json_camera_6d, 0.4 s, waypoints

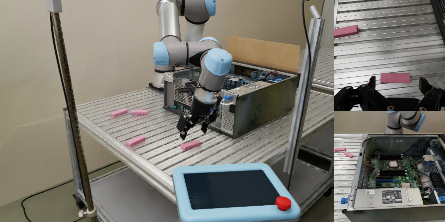R 91 83 1030, -19 76 63, 84 -21 50, 88. Camera 525, 0 -92 -39
{"arm": {"position": [0.091, 0.083, 1.030], "rotation": [-0.507, -0.619, 0.599, 0.841, -0.206, 0.500], "gripper": 0.088}}

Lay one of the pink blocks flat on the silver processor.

{"arm": {"position": [0.084, 0.113, 1.052], "rotation": [-0.515, -0.620, 0.592, 0.836, -0.210, 0.507], "gripper": 0.087}}
